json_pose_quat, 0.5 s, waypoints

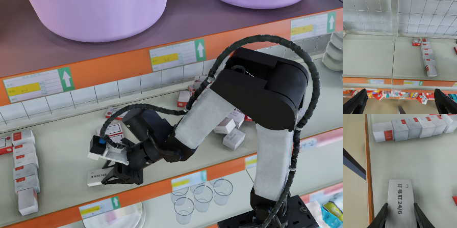R 233 3 37, 21 76 -62, 97 -24 3, 35. L 109 354 239, 85 0 -53, 2 -100 4, 93. Camera -244 3 737, 64 -22 -73, -33 -94 0
{"right": {"position": [0.233, 0.003, 0.037], "rotation": [0.258, -0.705, -0.559, -0.352], "gripper": 0.035}, "left": {"position": [0.109, 0.354, 0.239], "rotation": [0.012, 0.874, 0.020, 0.486], "gripper": 0.093}}

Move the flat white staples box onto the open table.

{"right": {"position": [0.226, -0.004, 0.023], "rotation": [0.261, -0.714, -0.558, -0.333], "gripper": 0.024}}
